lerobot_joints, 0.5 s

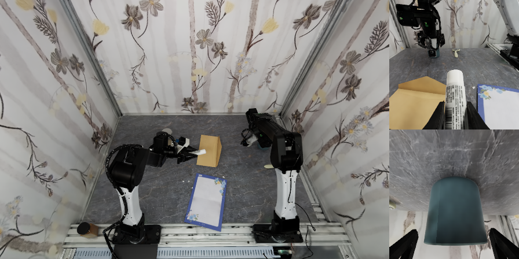R joints 4 132 107 -59 36 -99, 473 -362 76, 13 -58 -80, 98 21 0, 85. L joints -14 112 50 38 73 23, 344 52 134, 1 -99 -13, -100 -1 0, 24. Camera -132 57 900, 64 0 -77, -1 -100 0
{"right_j1.pos": 4.4, "right_j2.pos": 131.5, "right_j3.pos": 107.2, "right_j4.pos": -59.5, "right_j5.pos": 36.0, "right_j6.pos": -99.5, "right_grip.pos": 100, "left_j1.pos": -13.5, "left_j2.pos": 112.4, "left_j3.pos": 49.5, "left_j4.pos": 38.4, "left_j5.pos": 72.7, "left_j6.pos": 23.3, "left_grip.pos": 28}

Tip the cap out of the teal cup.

{"right_j1.pos": 3.3, "right_j2.pos": 133.3, "right_j3.pos": 105.0, "right_j4.pos": -54.7, "right_j5.pos": 37.4, "right_j6.pos": -101.1, "right_grip.pos": 100, "left_j1.pos": -13.5, "left_j2.pos": 112.4, "left_j3.pos": 49.5, "left_j4.pos": 38.4, "left_j5.pos": 72.7, "left_j6.pos": 23.3, "left_grip.pos": 0}
